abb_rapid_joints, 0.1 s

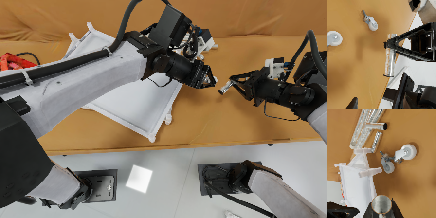R joints -23 66 40 -29 -44 36, 296 -248 141, 65 48 -59, -37 -48 -80, 18. L joints -41 107 82 -25 41 -16, 285 -146 163, -6 -81 -58, -63 -42 65, 53. Camera 50 0 556, 36 -4 -93, -5 -100 2
T_ROB_R: MoveAbsJ [-23.0,66.4,39.9,-28.9,-43.7,35.7], vmax, fine, tool0;
T_ROB_R: g_MoveTo 18.3;
T_ROB_L: MoveAbsJ [-41.4,106.7,81.9,-25.0,41.0,-15.6], vmax, fine, tool0;
T_ROB_L: g_MoveTo 52.5;

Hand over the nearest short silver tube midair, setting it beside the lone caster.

T_ROB_R: MoveAbsJ [-23.8,67.3,39.8,-28.6,-44.5,35.5], vmax, fine, tool0;
T_ROB_R: g_MoveTo 0.0;
T_ROB_L: MoveAbsJ [-43.2,109.0,83.3,-22.1,41.3,-17.4], vmax, fine, tool0;
T_ROB_L: g_MoveTo 51.7;
